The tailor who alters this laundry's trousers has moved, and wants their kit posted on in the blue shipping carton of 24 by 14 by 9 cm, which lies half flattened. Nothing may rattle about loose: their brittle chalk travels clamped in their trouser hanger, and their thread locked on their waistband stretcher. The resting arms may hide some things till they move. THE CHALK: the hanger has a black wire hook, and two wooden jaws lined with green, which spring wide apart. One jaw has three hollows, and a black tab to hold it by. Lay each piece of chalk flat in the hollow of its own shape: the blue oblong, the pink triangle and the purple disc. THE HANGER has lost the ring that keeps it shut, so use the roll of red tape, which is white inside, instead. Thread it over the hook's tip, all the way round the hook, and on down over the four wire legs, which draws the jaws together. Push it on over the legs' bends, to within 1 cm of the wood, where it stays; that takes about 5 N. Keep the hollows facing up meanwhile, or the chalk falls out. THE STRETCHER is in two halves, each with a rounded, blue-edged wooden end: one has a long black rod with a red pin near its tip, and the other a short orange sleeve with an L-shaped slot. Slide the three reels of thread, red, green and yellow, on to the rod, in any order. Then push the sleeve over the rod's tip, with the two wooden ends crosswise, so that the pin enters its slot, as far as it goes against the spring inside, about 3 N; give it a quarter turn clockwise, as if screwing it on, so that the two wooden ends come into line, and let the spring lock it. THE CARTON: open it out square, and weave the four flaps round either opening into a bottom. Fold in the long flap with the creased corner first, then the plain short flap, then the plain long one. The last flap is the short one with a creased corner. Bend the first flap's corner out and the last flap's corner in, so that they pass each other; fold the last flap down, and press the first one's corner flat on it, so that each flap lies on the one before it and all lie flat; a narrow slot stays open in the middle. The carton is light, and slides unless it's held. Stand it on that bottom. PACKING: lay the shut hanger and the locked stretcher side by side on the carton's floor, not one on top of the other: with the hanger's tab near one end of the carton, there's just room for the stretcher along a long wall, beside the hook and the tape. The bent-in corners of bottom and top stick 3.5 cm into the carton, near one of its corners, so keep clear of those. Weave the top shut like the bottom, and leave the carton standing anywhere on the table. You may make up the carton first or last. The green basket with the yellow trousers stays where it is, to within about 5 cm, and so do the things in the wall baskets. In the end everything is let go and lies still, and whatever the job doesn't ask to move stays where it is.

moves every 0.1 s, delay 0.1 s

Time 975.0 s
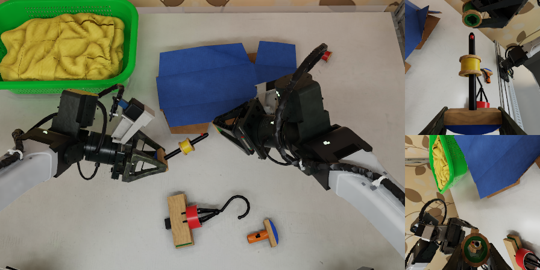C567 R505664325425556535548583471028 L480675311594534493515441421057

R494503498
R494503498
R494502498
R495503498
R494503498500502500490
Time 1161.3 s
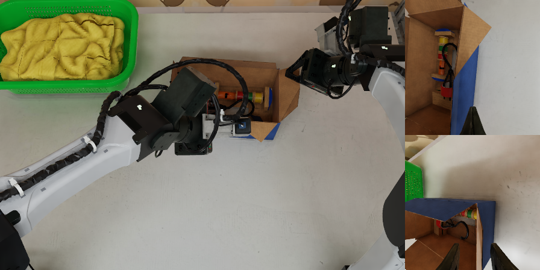C567 R547673360450577540583556497037 L503676328540585534502536407000

R500511502496501501500
R500511502496501501500
R500511502497501501500
R500510502497501501500
R500511502497500501500
R500511502497500501500
R500511502496501501500
R500511502496501501500
R500511502496501501500
R500511502497500501500
R500511502497500501500
R500509502497500501500
R500506502
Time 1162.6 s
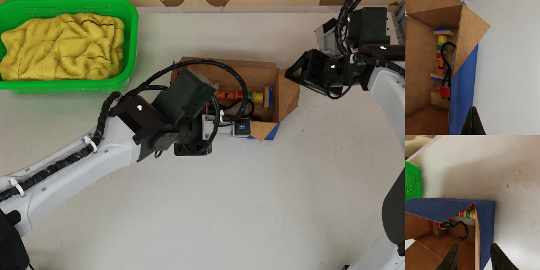C567 R547675360450577539583556496037 L503676327540585533502536407000

R500505502
R499505502
R500505502
R500503502
hold
hold
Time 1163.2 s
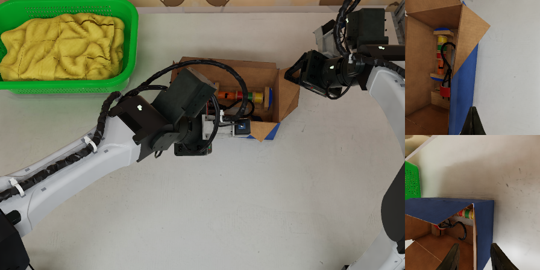C567 R547676360450578538583556496037 L503676327540585533502536407000

hold
R500500501499501501463
R500500501499501501463
R500499501500500501486
hold
hold
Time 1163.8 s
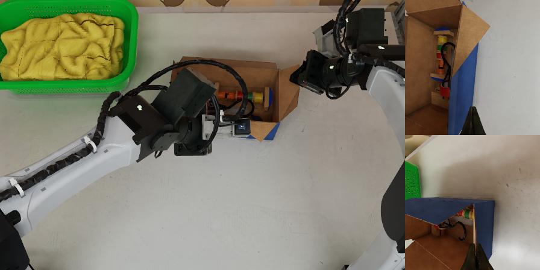C567 R547676360450578538583556495003 L503676327540585533502536407000

hold
L501496511
L502493522
L504491532
L507495538
L506511535
L506520534498501503500
L505529530499501503500
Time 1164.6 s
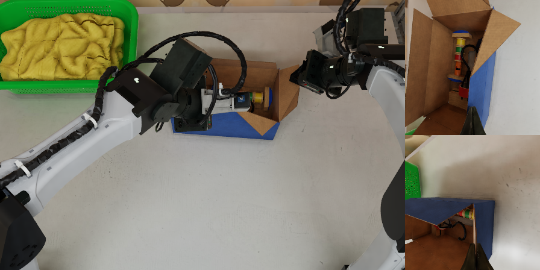C567 R547676360449578538583556495003 L503672340542584535503537407000

L505535527
L504541519
L505544516
L505537510
L504531507
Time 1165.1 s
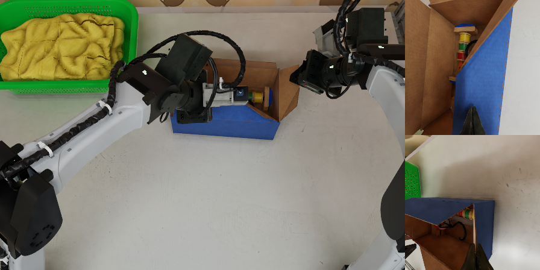C567 R547676360449578538583556495003 L504680346542584536503538408000

L500512506498500502500
L496495507497500502500
L493481509497500502500
L495482509
L489483508497500502500
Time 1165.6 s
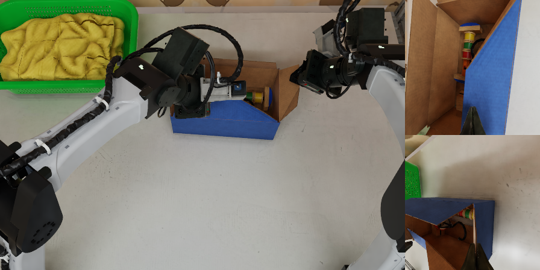C567 R547676360449578538583556495003 L502675349542583537504539408000

L482487505496501503500
L477481508496501503500
L471479511497501502500
L468481511497501502500
L465486509497502502500
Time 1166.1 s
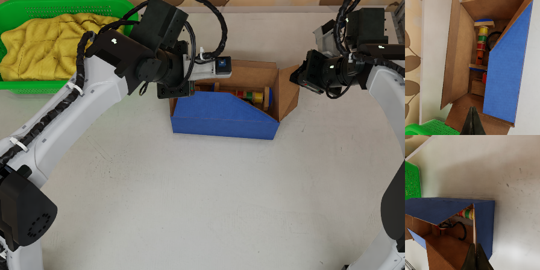C567 R547676360449578538582556495003 L493664353541584537505538408000

L477492504497502502500
L476497504498503501500
L473502504499503500500
L466504506499503500500
L472503504
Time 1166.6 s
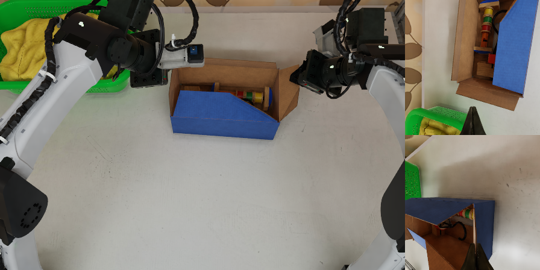C567 R547676360449578538582556495003 L480663357539586534504536407000

L489511502
L504522497500504499500
L514530496500504498500
L518529501502503498500
L528514503504502497500
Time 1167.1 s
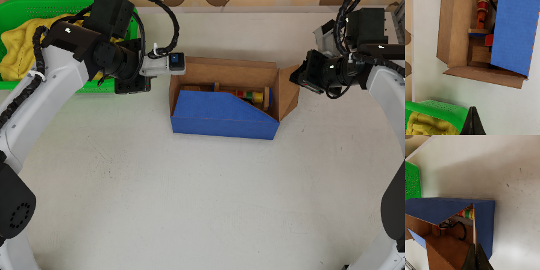C567 R547676360449577538582556495003 L473673356537587531503532405000

L537500504504501497500
L542500504503500497500
L541506505
L534521509
L529534509500497500500
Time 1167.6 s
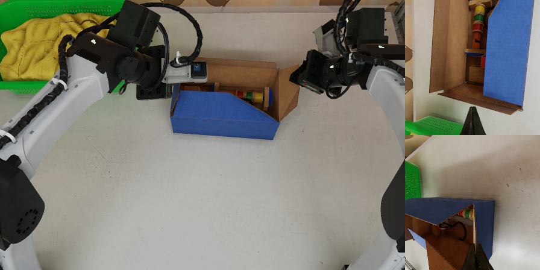C567 R547676360449577538582556495003 L487673354542585533500536407000

L520541510500496501500
L513547509499497501500
L509543507498497501500
L506536505498498502500
L504512503498498502500
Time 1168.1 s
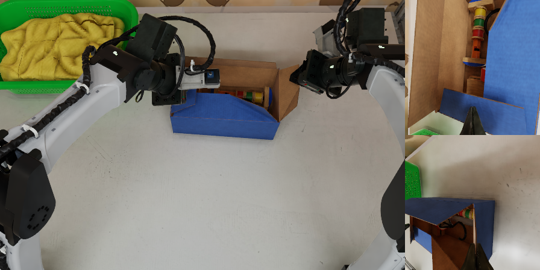C567 R547676360449577538582556495003 L491680356542584535502538407000

L504493501497498503500
L504485500497498503500
L505474505498497500500
L504473507497497498500
L503479507496497498500
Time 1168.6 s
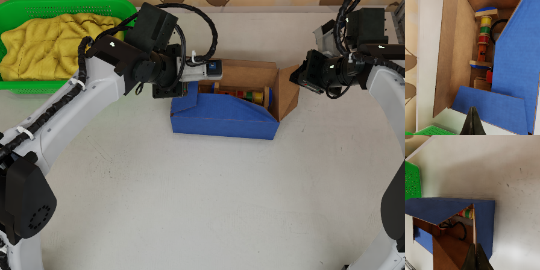C567 R547676360449577538582557495003 L492671357543582537503540408000

L506483516496497495500
L505490524494496492500
L505498524493496492500
L506510529493496490500
L509518532493497489500
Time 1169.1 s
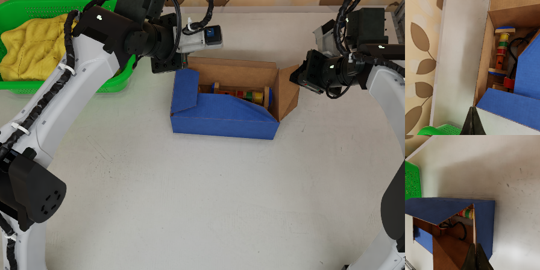C567 R547676360449577538582557495003 L493659366549577540510541409000

L511520533494498489500
L510529523495498492500
L509535510496499495500
L510535498497500496500
L510528493499500496500
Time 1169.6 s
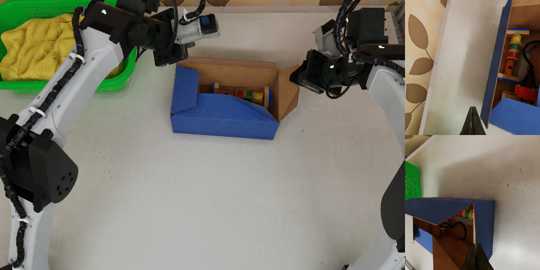C567 R547676360449577538582557495003 L493669374553576537515534407000

L509508487503500495500
L509494480505500495500
L510496477504500495500
L510505477503500496500
L509517482
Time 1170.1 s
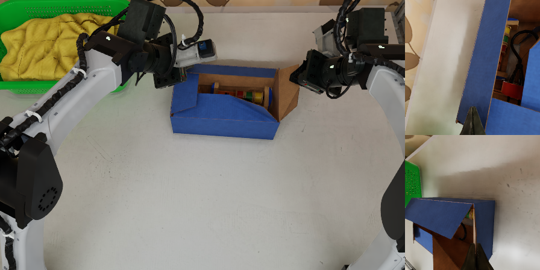C567 R547676360449577538582557496003 L493676366555575537516534407000

L506525486499499499500
L506521491
L504524491495499502500
L503525490494499503500
L502529489493499504500
